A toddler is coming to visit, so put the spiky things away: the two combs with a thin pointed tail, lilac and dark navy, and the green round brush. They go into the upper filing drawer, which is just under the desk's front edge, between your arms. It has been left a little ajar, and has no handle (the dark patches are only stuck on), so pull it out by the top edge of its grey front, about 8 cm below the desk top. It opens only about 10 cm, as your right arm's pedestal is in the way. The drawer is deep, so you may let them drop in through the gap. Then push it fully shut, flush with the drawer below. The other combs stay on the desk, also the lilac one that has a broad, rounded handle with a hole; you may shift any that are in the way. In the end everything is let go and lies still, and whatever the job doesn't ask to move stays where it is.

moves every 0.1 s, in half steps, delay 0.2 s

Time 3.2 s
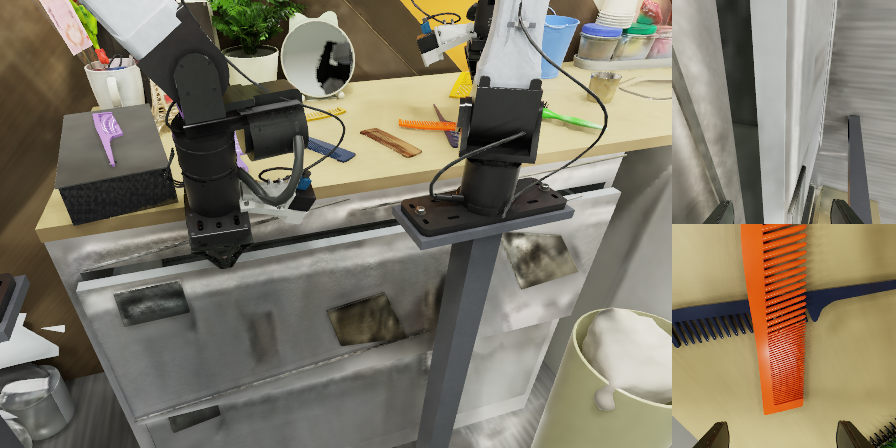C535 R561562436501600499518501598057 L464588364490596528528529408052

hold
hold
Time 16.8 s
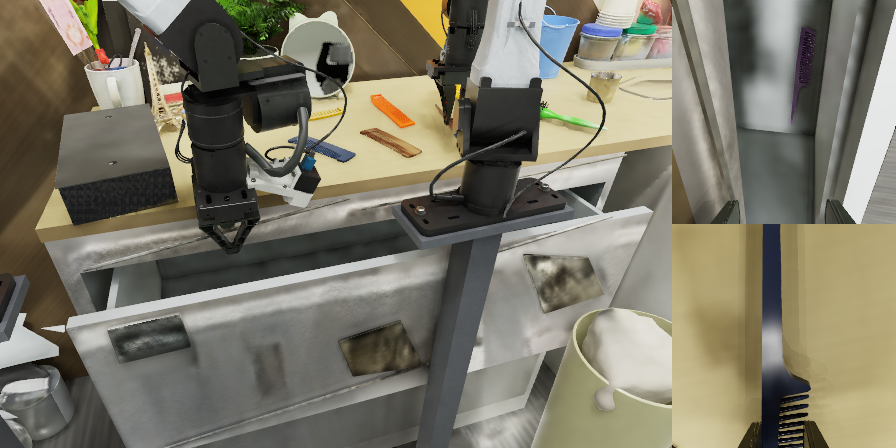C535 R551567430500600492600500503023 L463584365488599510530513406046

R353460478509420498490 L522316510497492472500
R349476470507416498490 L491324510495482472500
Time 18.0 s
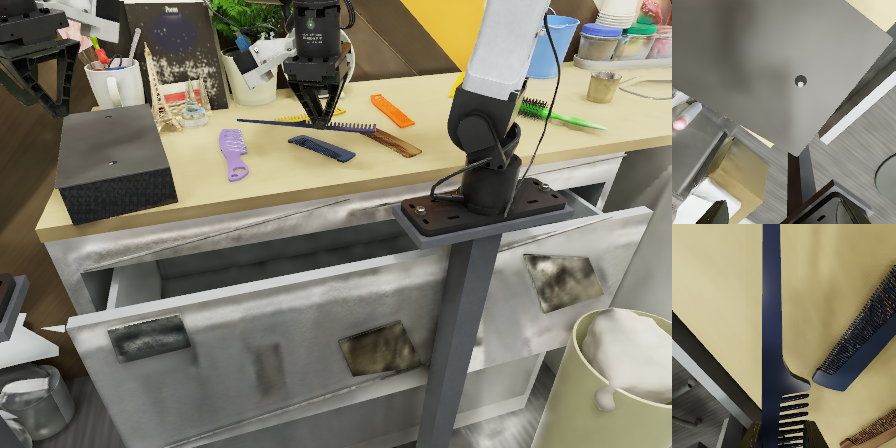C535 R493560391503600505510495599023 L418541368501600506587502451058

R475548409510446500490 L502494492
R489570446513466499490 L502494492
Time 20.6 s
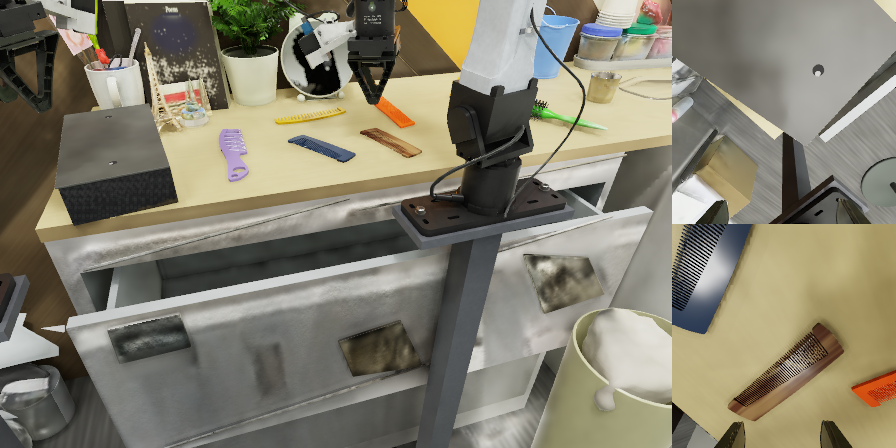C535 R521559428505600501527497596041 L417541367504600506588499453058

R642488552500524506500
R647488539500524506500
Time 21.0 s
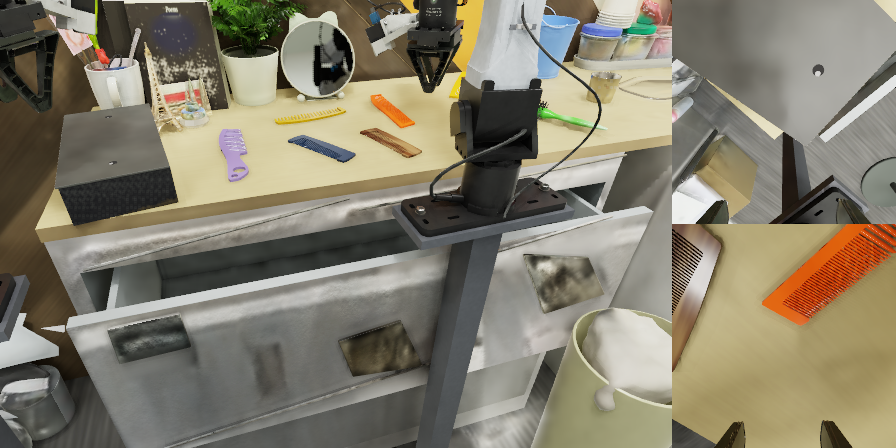C535 R547558437505600500548498588041 L417541367504600506588499453058

R657492525502522507500
R657492525500522506500
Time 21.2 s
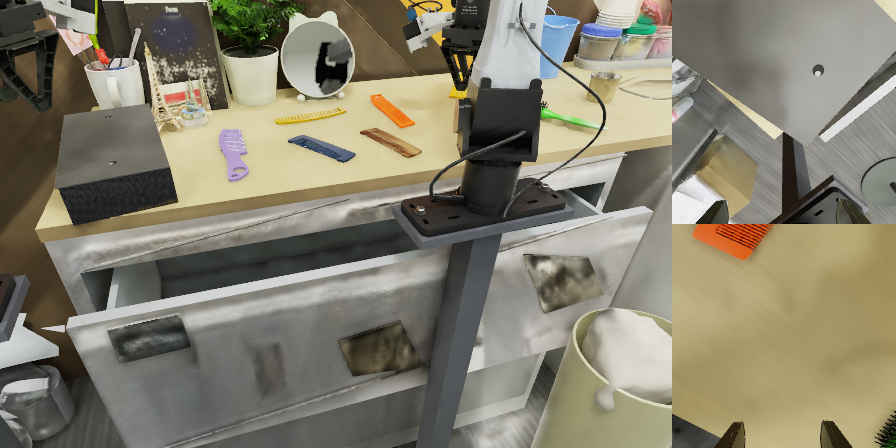C535 R562558438504600499557498582041 L417541367504600506588499453058

R657492525500524506495
R658492527503524505495
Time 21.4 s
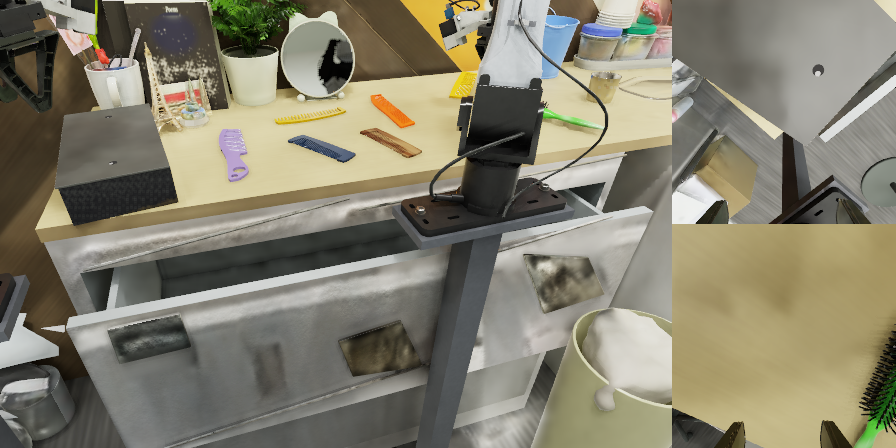C535 R576558439503600498564499577041 L417541367504600506588499453058

R618512523505516505500
R576532519505508505500
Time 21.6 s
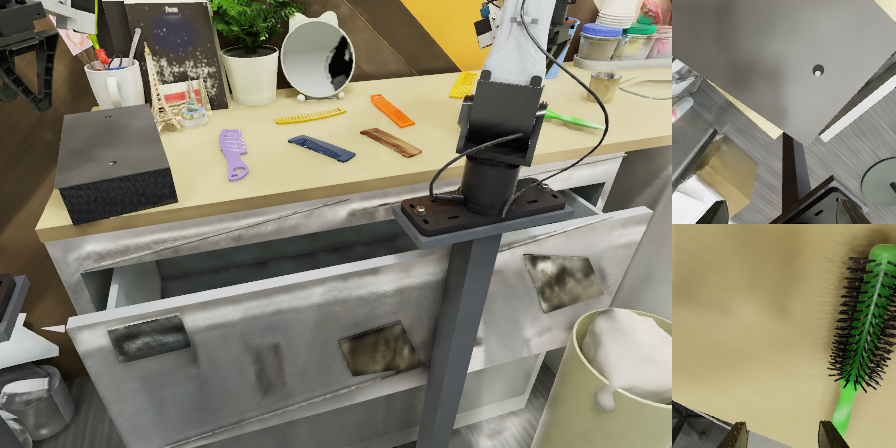C535 R590558440503600497571500570036 L417541367504600506588499453058

R529526516503500505500
R512510519505498505500
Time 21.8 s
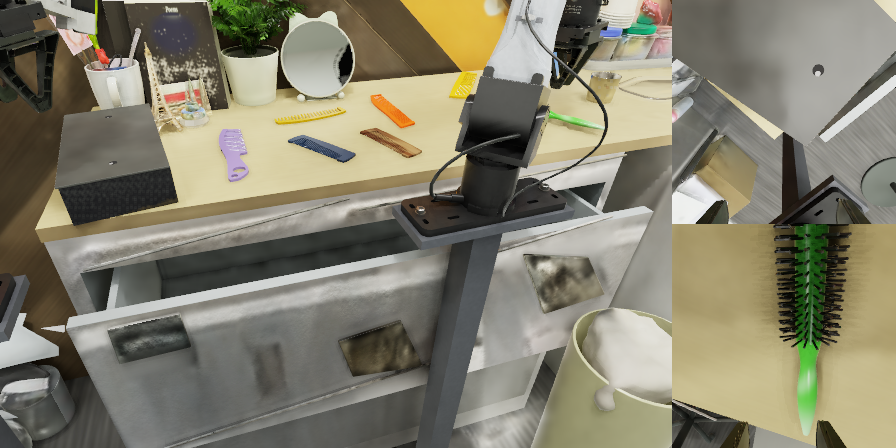C535 R598561440502600496574501567036 L417541367504600506588499453058

R506496518507498504500
R506494518508500502500
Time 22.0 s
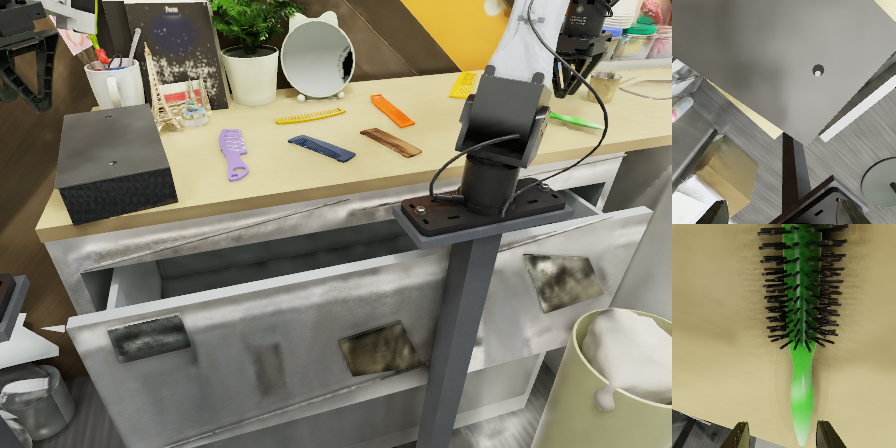C535 R599563440501600495574502567036 L417541367504600506588499453058

R506494518506500501500
R506494516506500501500
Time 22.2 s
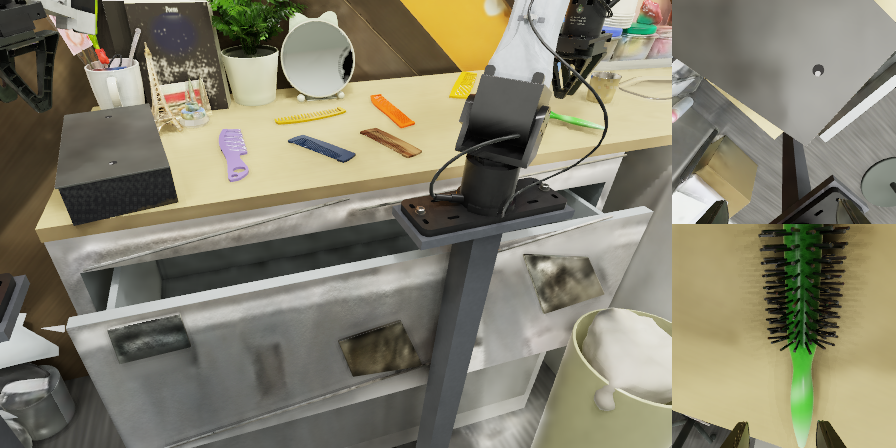C535 R599563440501600496574502567036 L417541367504600506588499453058

R505496514
R500498506
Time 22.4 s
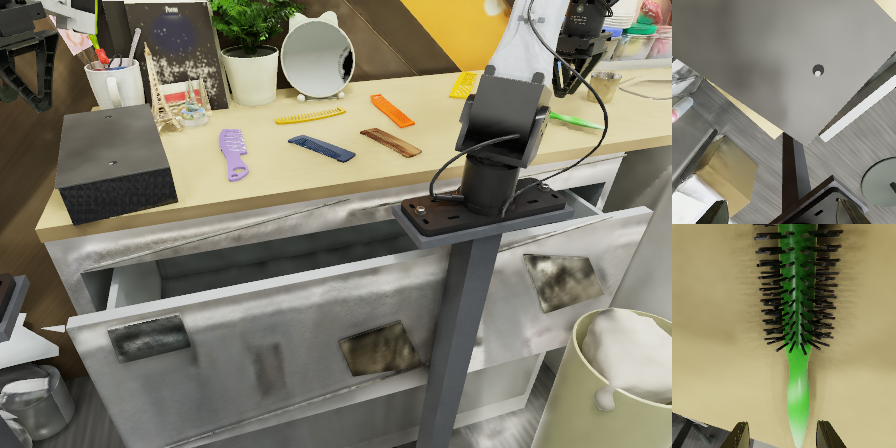C535 R599562441501600497574501567036 L417541367504600506588499453058

hold
hold
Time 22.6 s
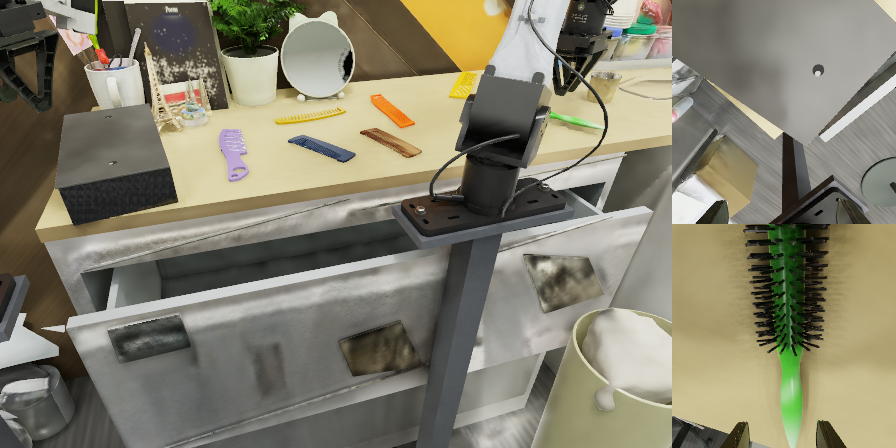C535 R600562442501600498574501567036 L417541367504600506588499453058

hold
hold
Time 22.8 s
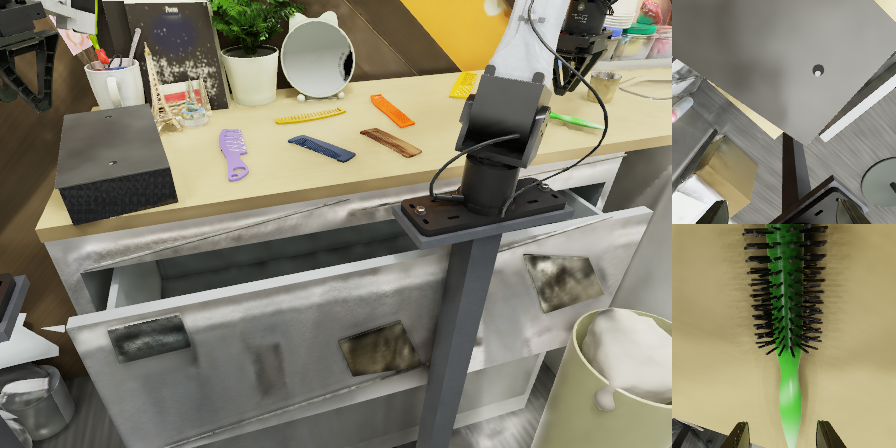C535 R600562442500600499574501567036 L417541367504600506588499453058

hold
R500528502500496500500
R499556504500492500500
R492574498497492503500
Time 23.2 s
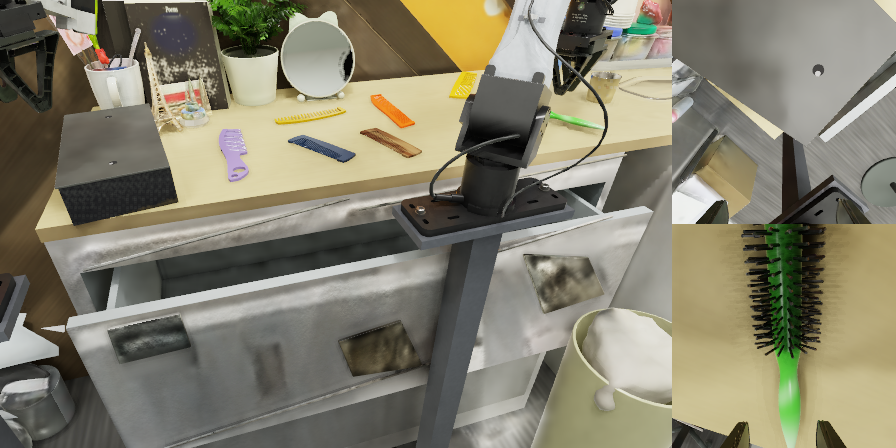C535 R600562443501600500574499568036 L417541367504600506588499453058

R480580483490492508500
R478570480490494506500
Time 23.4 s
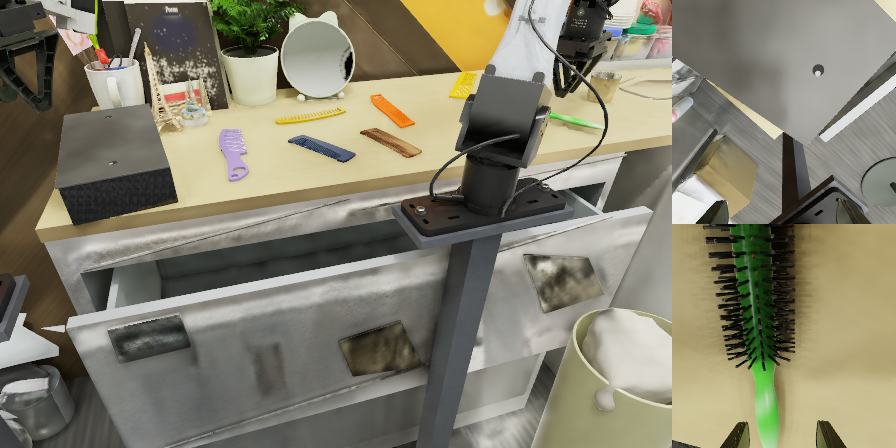C535 R602567446503600503572496569036 L417541367504600506588499453058

R482558483493496504500
R482540483493498504500
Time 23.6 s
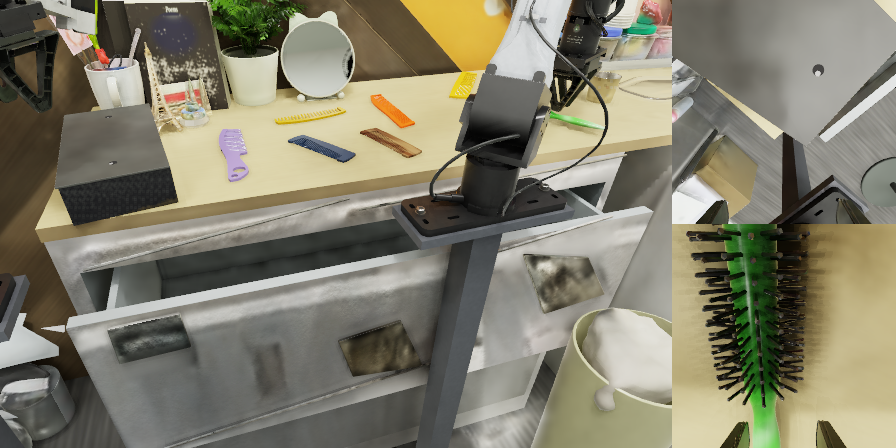C535 R601572445502600501572498570036 L417541367504600506588499453058

R482528483493498504500
R482518483495498503500
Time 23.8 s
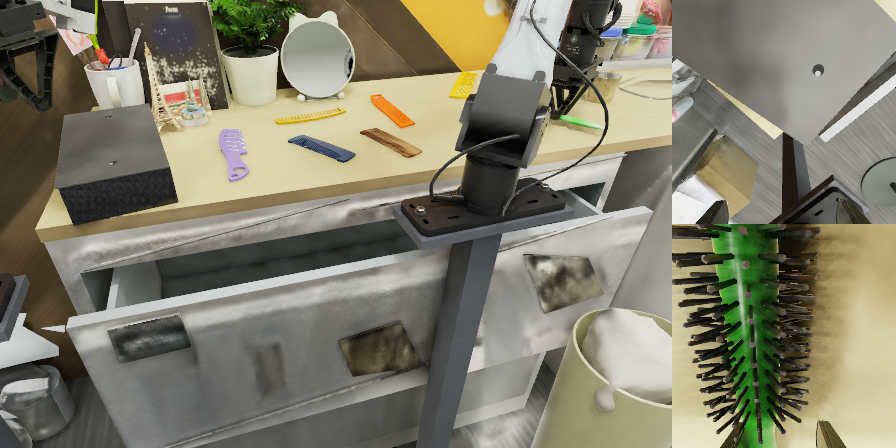C535 R601575445502600501571498570036 L417541367504600506588499453058

R483516485495498503500
R482516483495498503500
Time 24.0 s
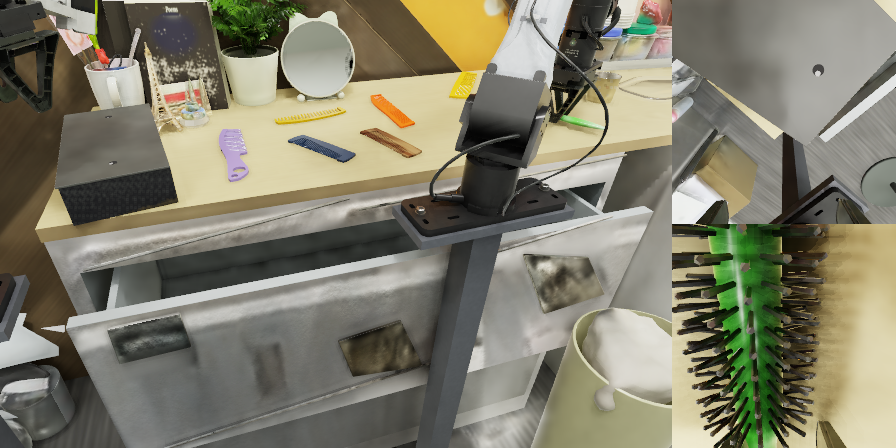C535 R601576445502600501571498570036 L417541367504600506588499453058

R483514485495498503500
R484514484495498503500
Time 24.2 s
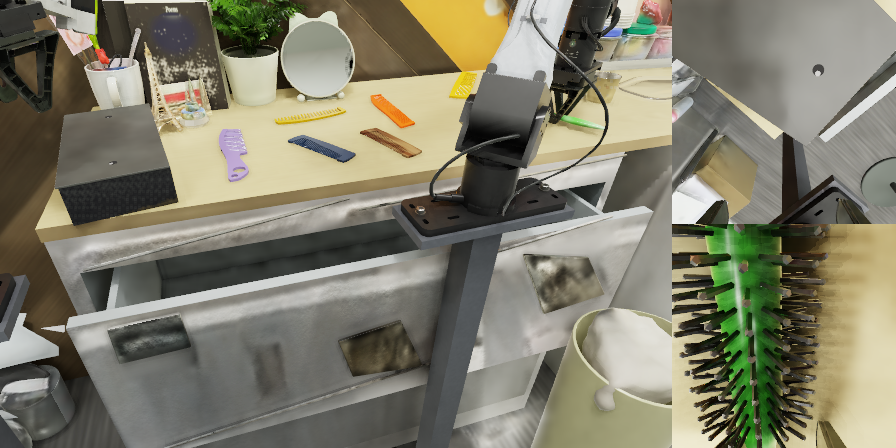C535 R601576445502600501571498570036 L417541367504600506588499453058

R484514484495498503500
R482514483495498503464
R482514483495498503464
R485514486495498503488
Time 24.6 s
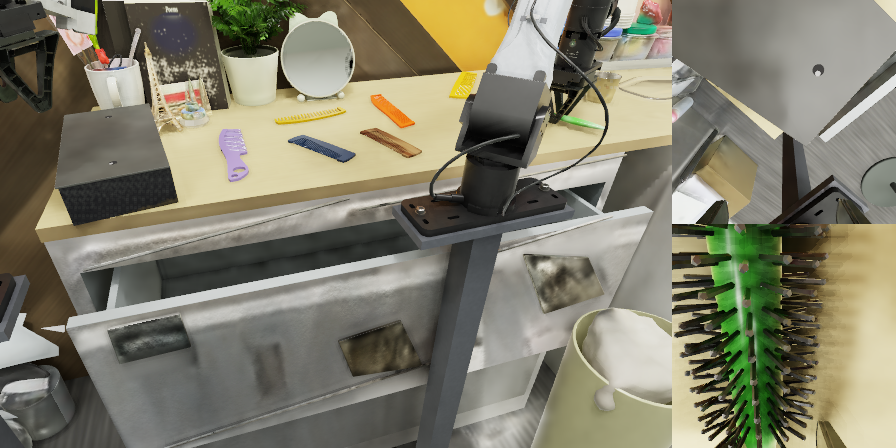C535 R601576445501600501571499570012 L417541367504600506588499453058

R484514484493500504493
R484514484493500502493
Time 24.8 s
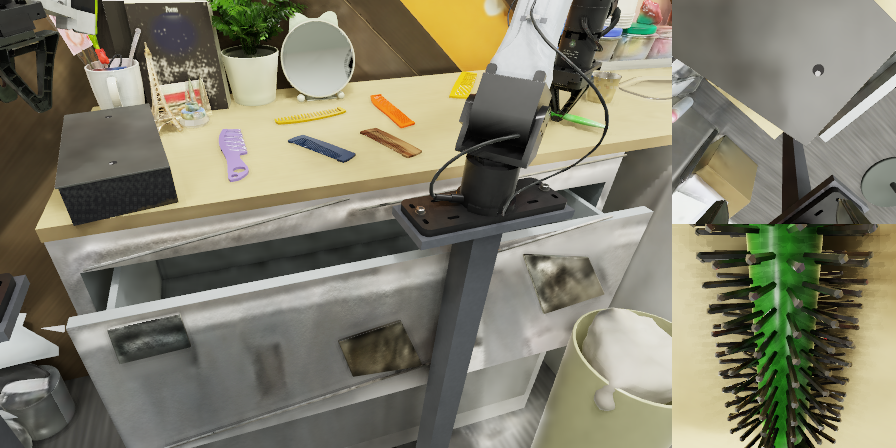C535 R601576445502600501571498570008 L417541367504600506588499453058

R484514484493500502493
R484514484493500502493
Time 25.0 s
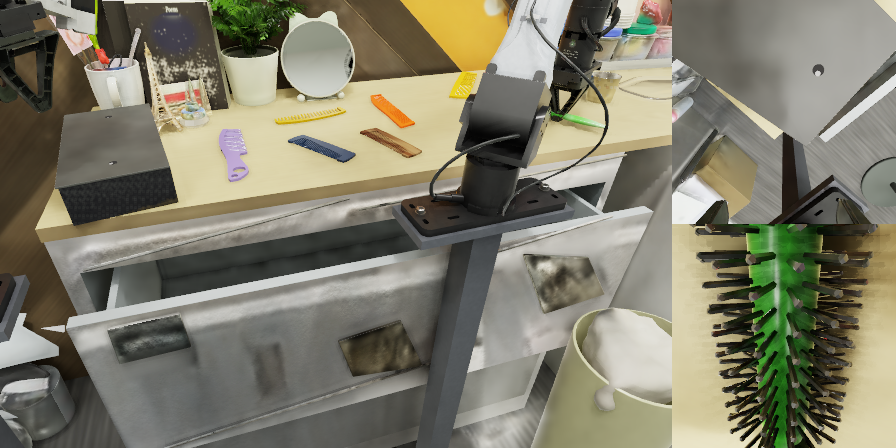C535 R601576445502600501571498570008 L417541367504600506588499453058

R485514484493500502493
R484514484493500502493
R484514484493500502493
R484514484493500502493
R485514484493500502493
R485514484493500502493
R485514484493500502493
R485482484493500502493
R485448484493500502493
R474408487496496501493
R473370508505494495493
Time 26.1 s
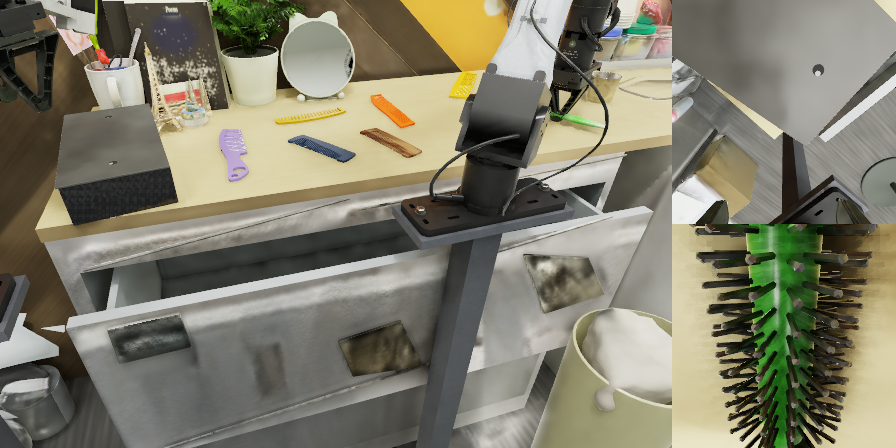C535 R599575442498600496571504570008 L417541367504600506588499453058

R431380514515484489493
R385408517517474488493
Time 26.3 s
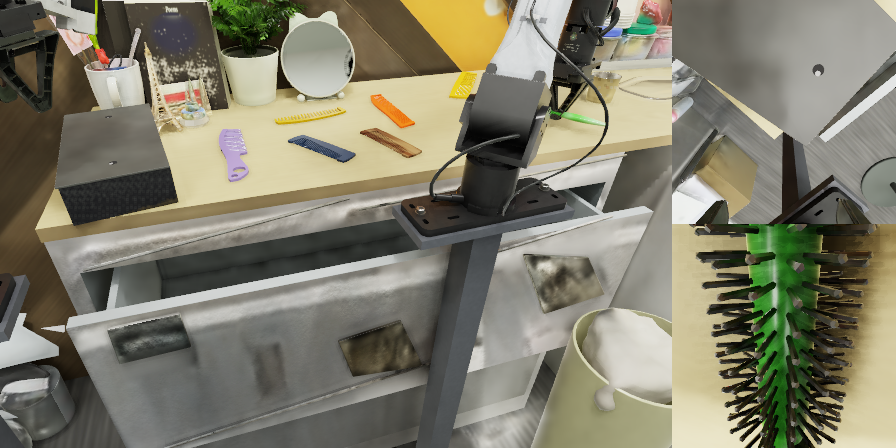C535 R597569440495600492571509570008 L417541367504600506588499453058

R339450499510468492493
R327482484503468497493
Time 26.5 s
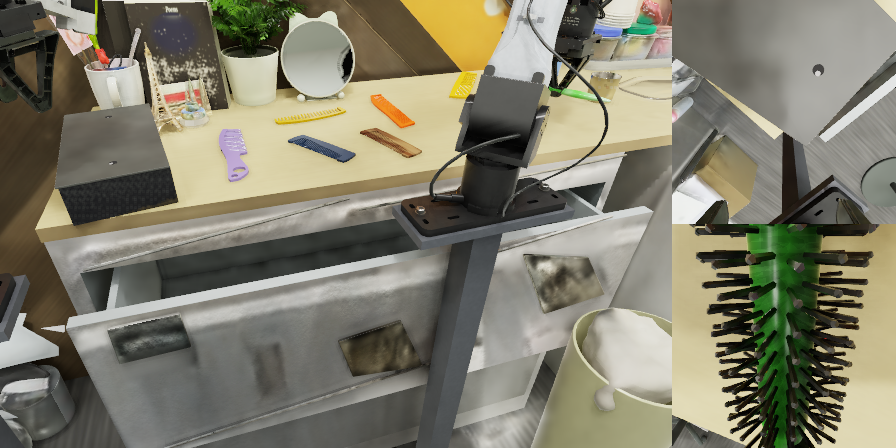C535 R590559443500600499565501576008 L417541367504600506588499453058

R328494478501472496493
R332492479503474497493
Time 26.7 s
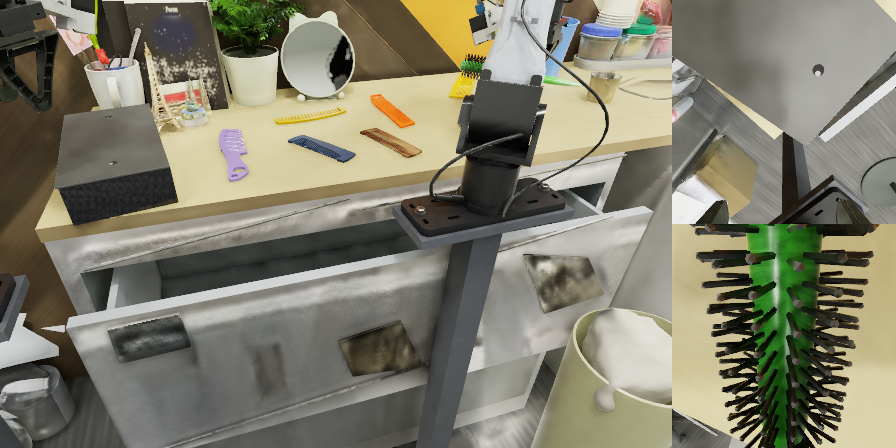C535 R574558442500600499555501583008 L417541367504600506588499453058

R337490478505476495493
R339490476507476496493
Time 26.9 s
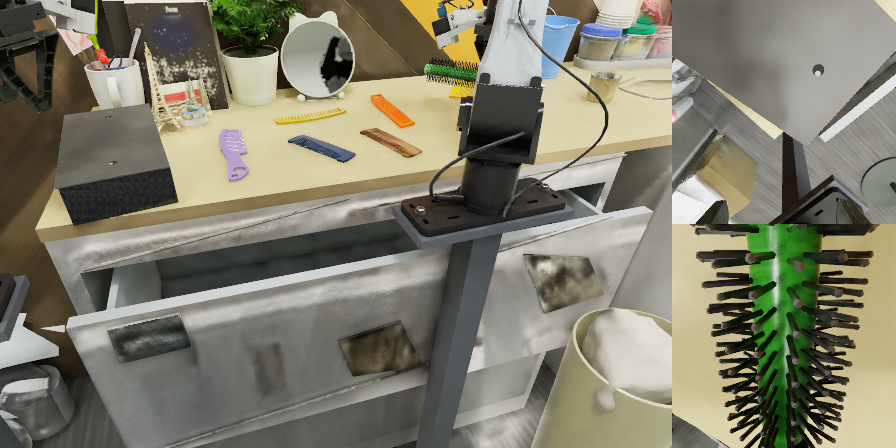C535 R559558441500600499545501589008 L417541367504600506588499453058

R342492463507476496493
R347492452507476496493
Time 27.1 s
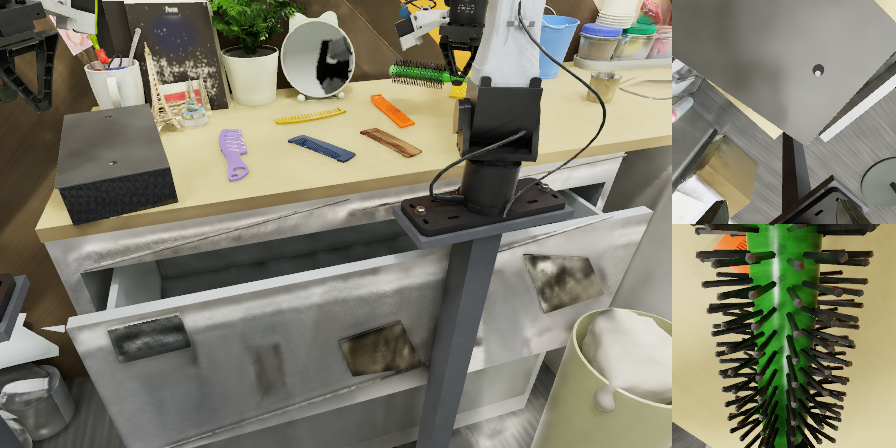C535 R544558440501600500536500593008 L417541367504600506588499453058

R359494428507476496493
R369496414507476496493
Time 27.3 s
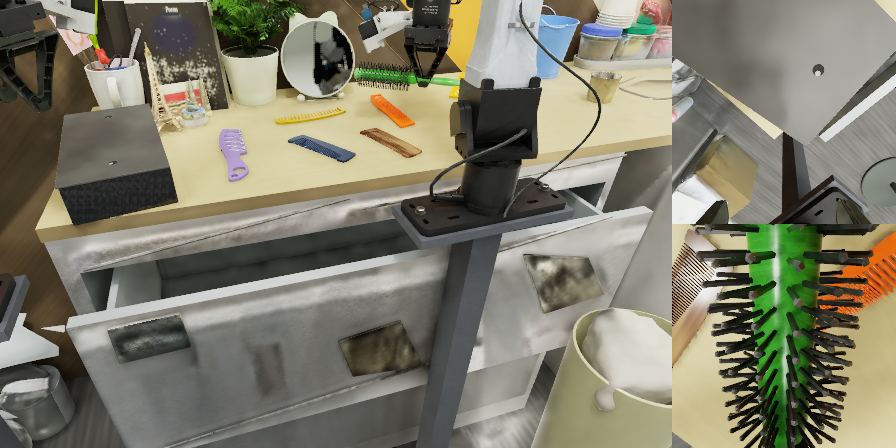C535 R530558436501600501525499597008 L417541367504600506588499453058

R390498388507474496493
R403498375509476498493
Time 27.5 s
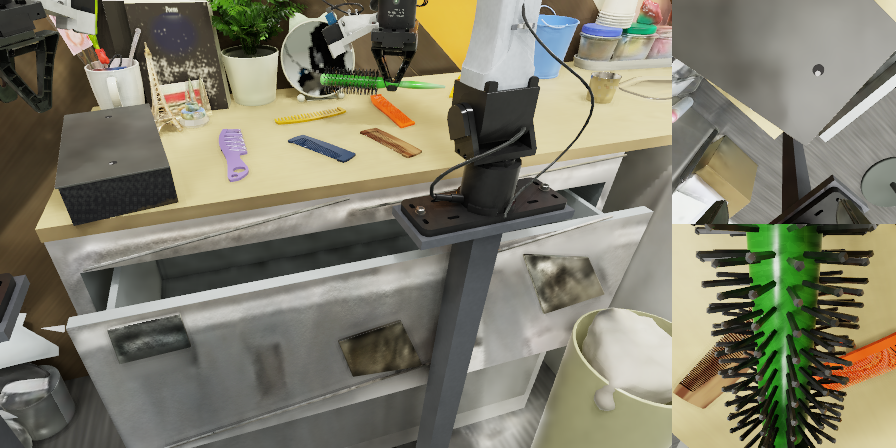C535 R517558430501600501514498599008 L417541367504600506588499453058

R426500360509476498493
R437500356510478500493
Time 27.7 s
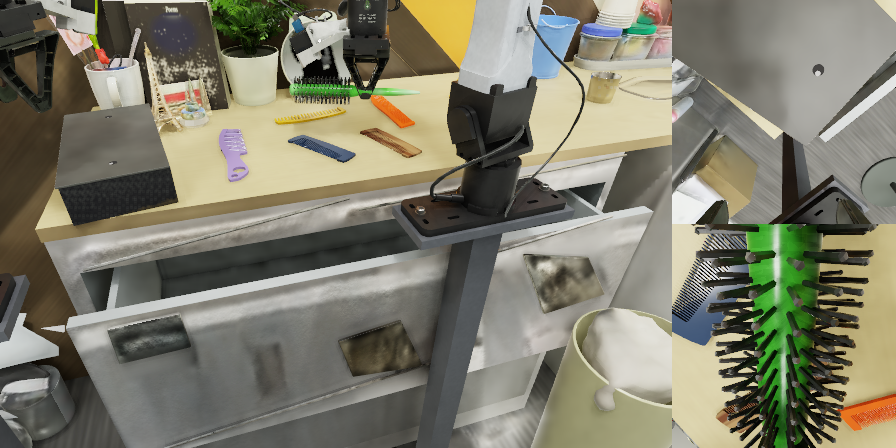C535 R507559419502600502503498600008 L417541367504600506588499453058

R446504353510480500493
R449504351510482500493
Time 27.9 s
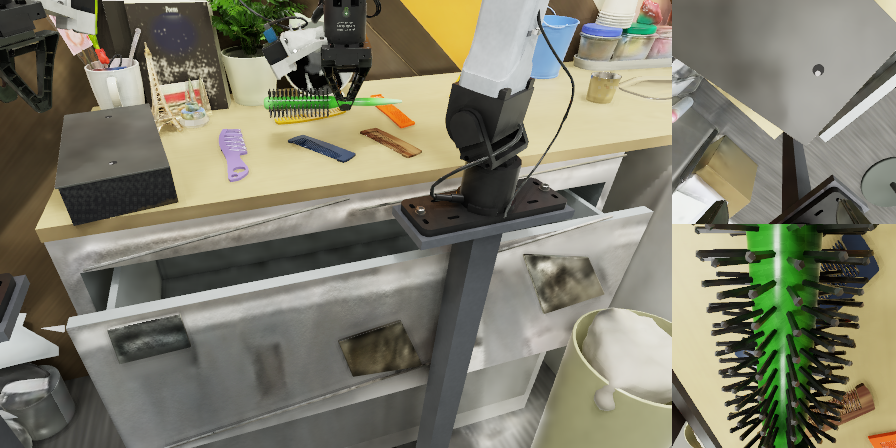C535 R500559406501600503491497600008 L417541367504600506588499453058

R451512356510484500493
R454516363510488500493
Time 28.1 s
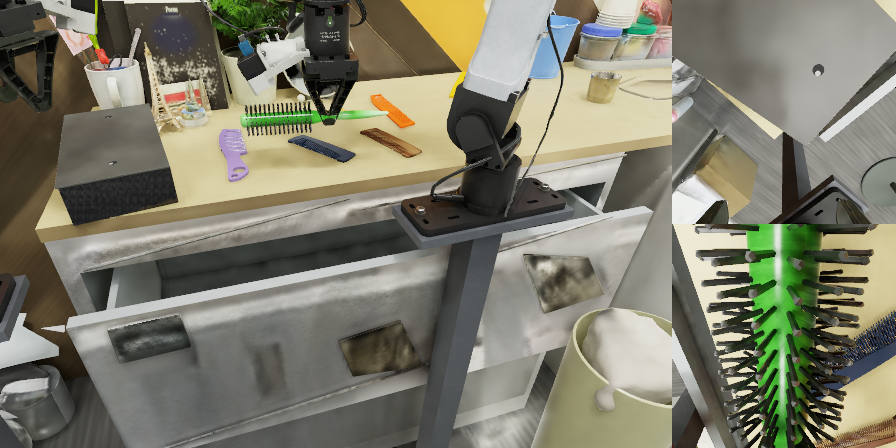C535 R495559393501600504480496598008 L417541367504600506588499453058

R472544406512496501493
R487572445514504501493
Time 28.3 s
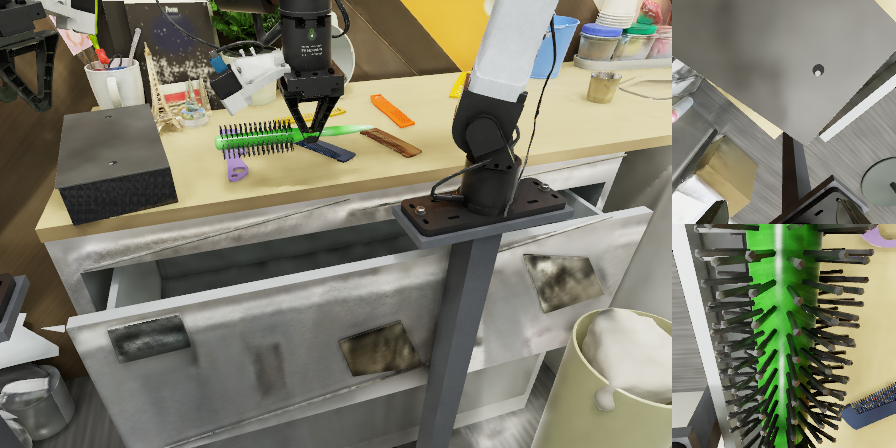C535 R489560380499600506471494596008 L417541367504600506588499453058

R509594482517508498493
R519600497517508496493
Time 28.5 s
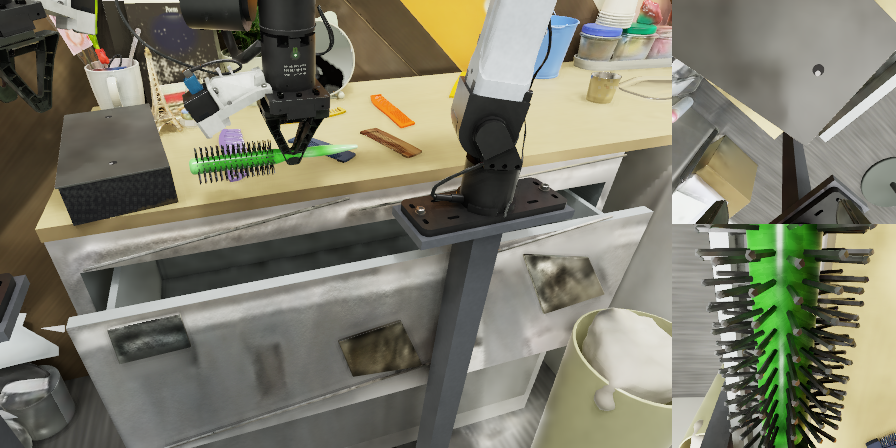C535 R485565373495600507469492595008 L417541367504600506588499453058

R521592505517508496493
R523582508517506496493
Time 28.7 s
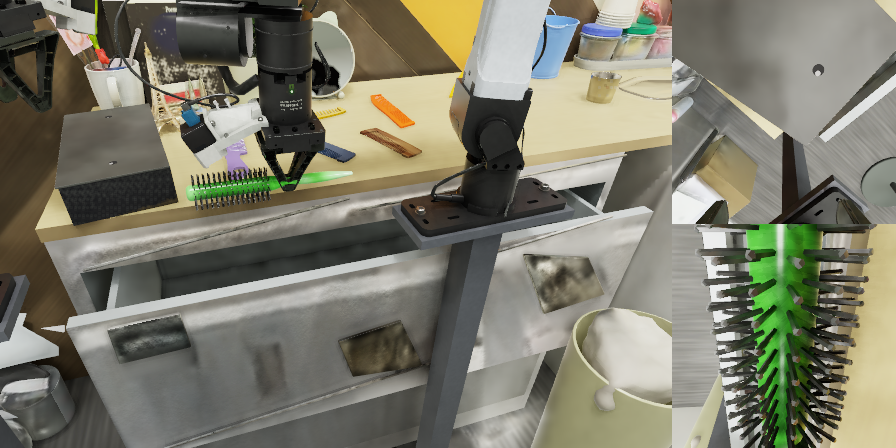C535 R485574372495599510470489595008 L417541367504600506588499453058

R520550509514504495523
R520524509512504495523
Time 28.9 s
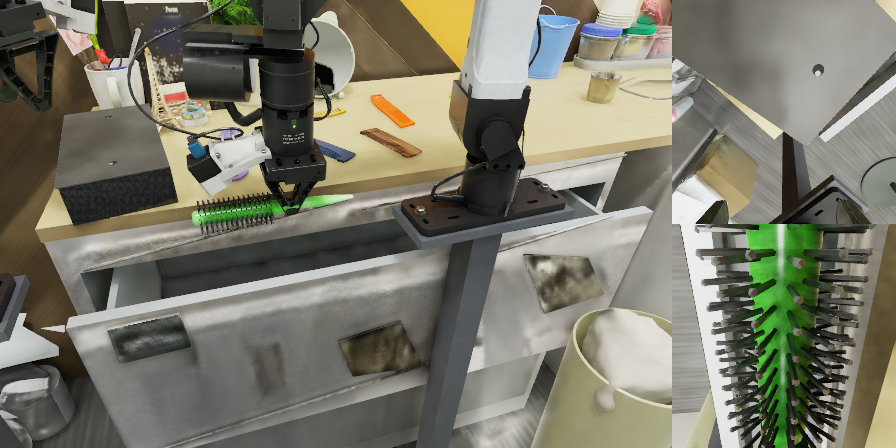C535 R485582372495599512471487595008 L417541367504600506588499453058

R513506507509504498516
R511504505508502500500
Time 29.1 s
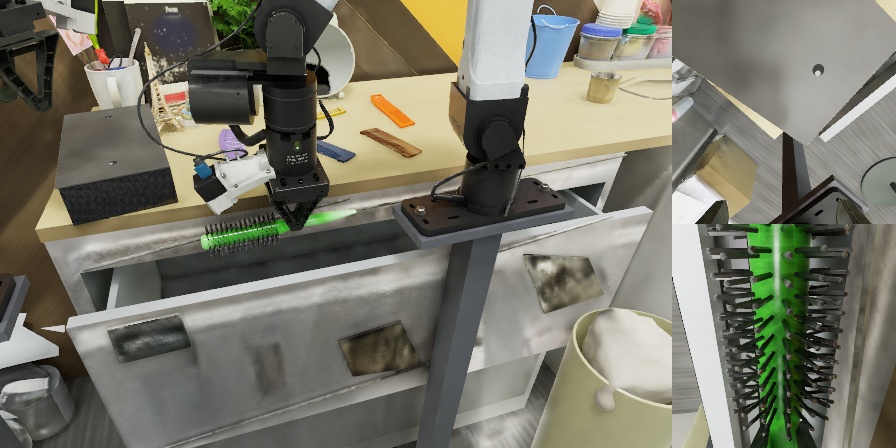C535 R486584372497599514472486595029 L417541367504600506588499453058

R519504480516502502500
R528504455526500504500
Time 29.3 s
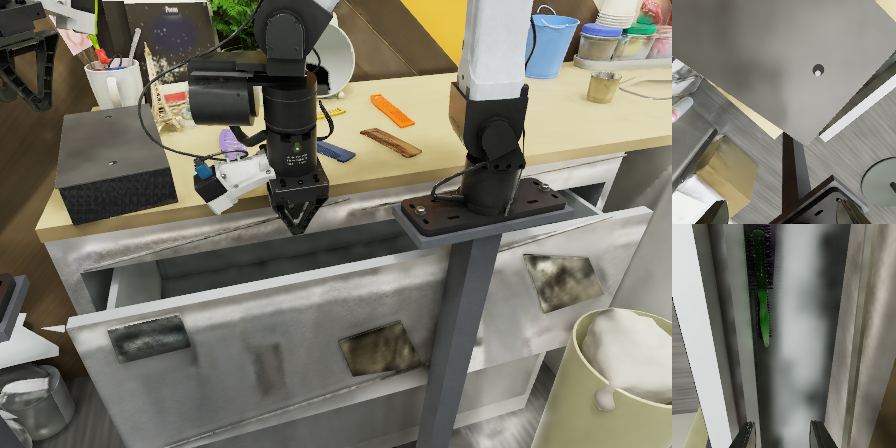C535 R486584372497599514472485595030 L417541367504600506588499453058

R534500420539504510492
R536496404549510516492
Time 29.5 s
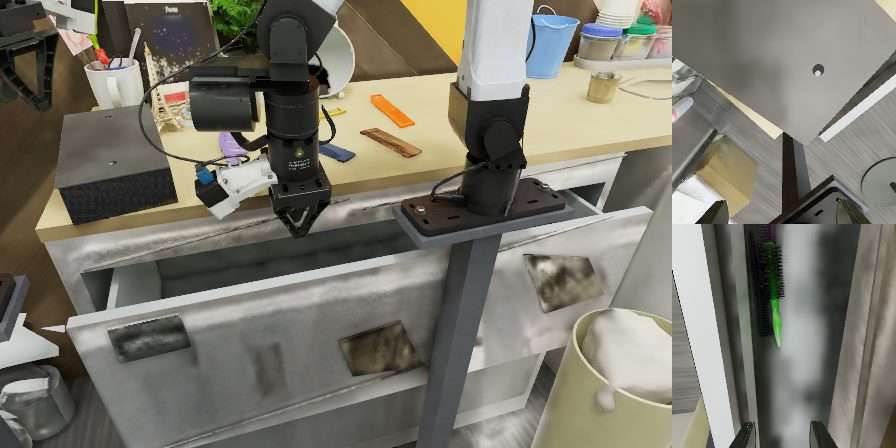C535 R488585368496598519468481593030 L417541367504600506588499453058

R531524417560516523488
R501546436563520536491
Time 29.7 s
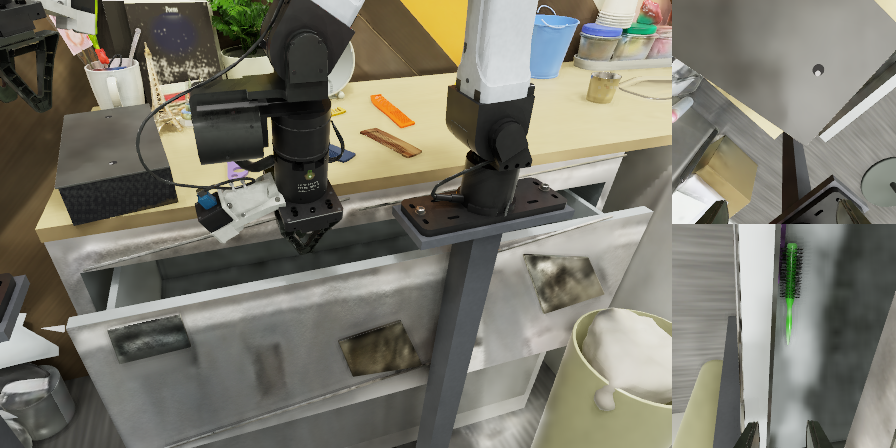C535 R493586358496596529463471588022 L417541367504600506588499453058

R475570475560522542491
R464582503553518542495
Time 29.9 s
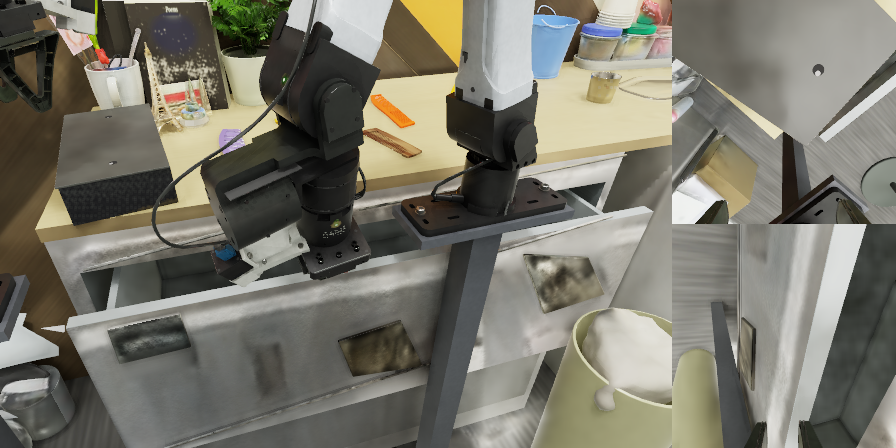C535 R496591351493589545463456582014 L417541367504600506588499453058

R463570517542512537500
R461554517533506533500
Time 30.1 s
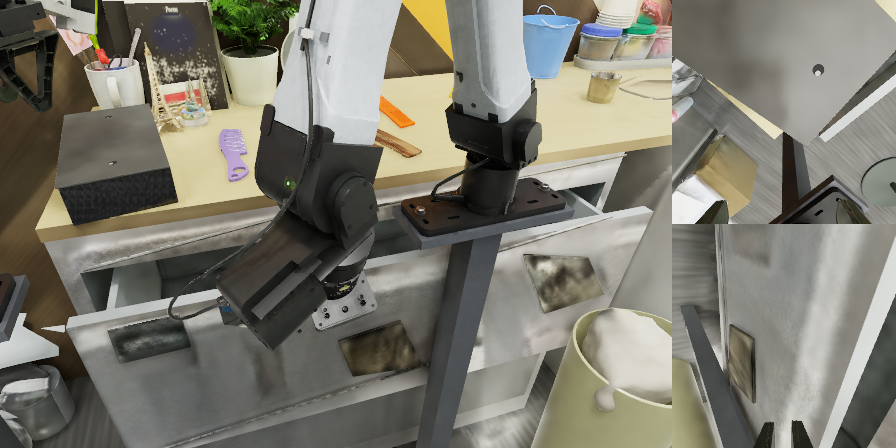C535 R496599351491580559469441575009 L417541367504600506588499453058

R466522504520502528500
R471502499511500521500
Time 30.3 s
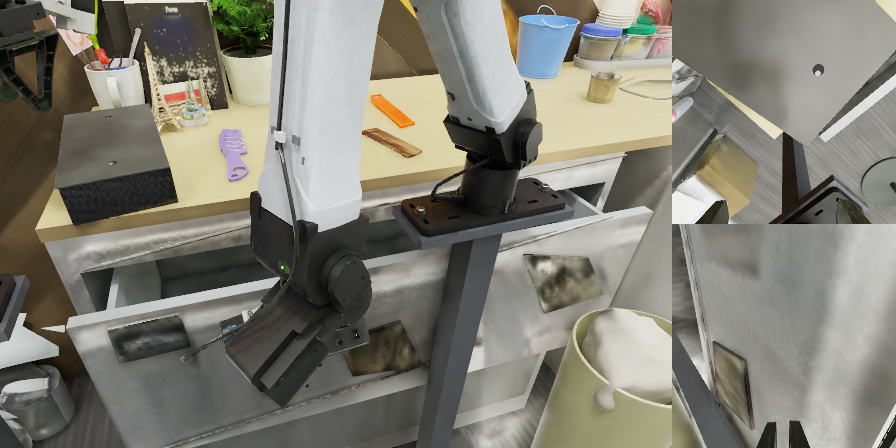C535 R495606353488573567474433569009 L417541367504600506588499453058

R477490494504498517500
R481490493503496513500
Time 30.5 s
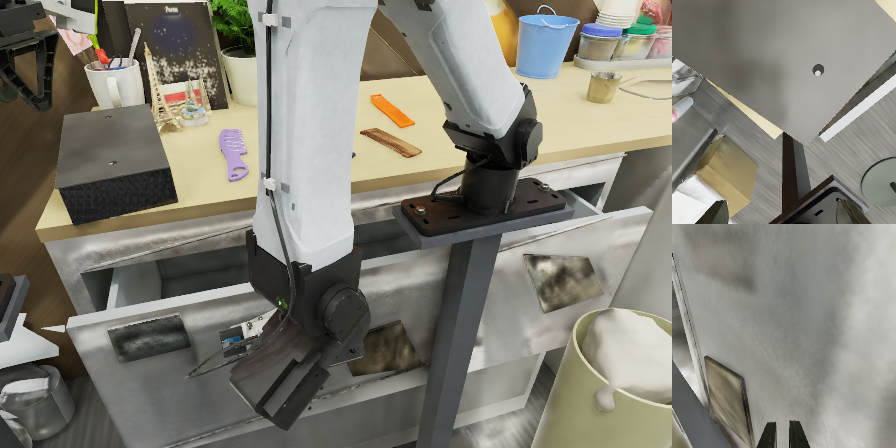C535 R494607353486571569477430567009 L417541367504600506588499453058

R483492494503496511500
R485492494504496509500
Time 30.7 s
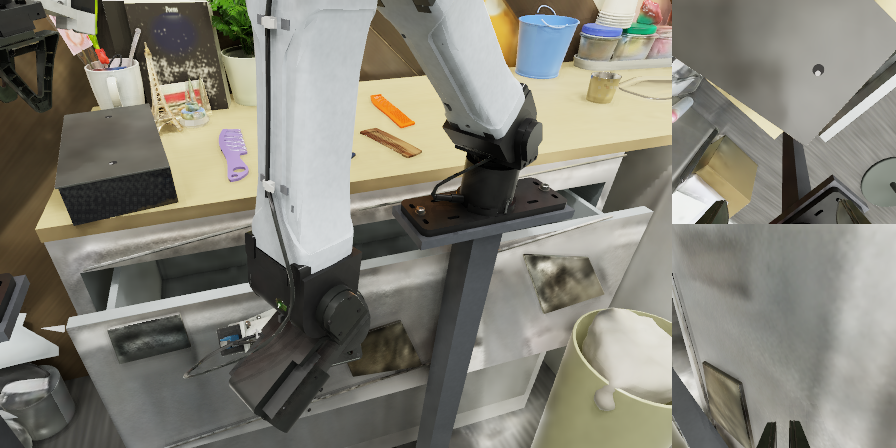C535 R493607353485570569478429567009 L417541367504600506588499453058

R487494495502498509500
R492496498
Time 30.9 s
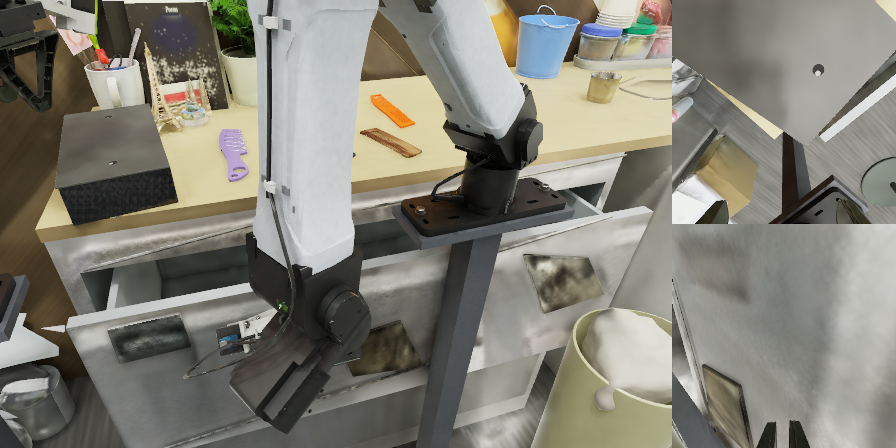C535 R492607353483570570479428567009 L417541367504600506588499453058

R496498499
hold
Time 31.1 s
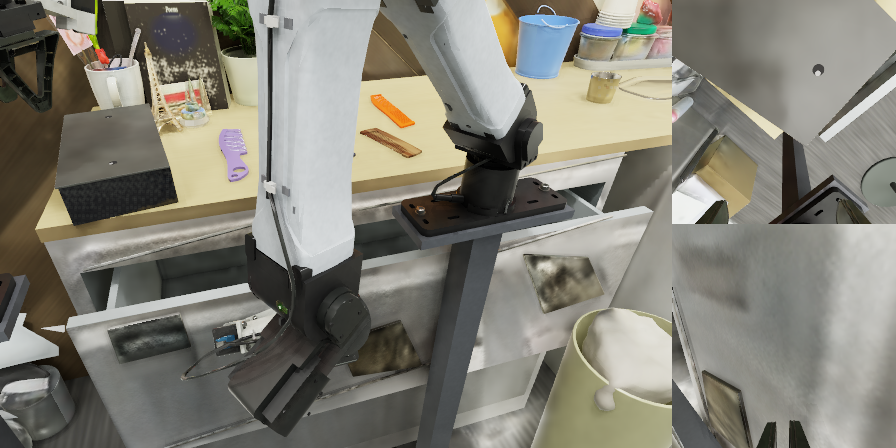C535 R491606353482569570481427566009 L417541367504600506588499453058

hold
hold
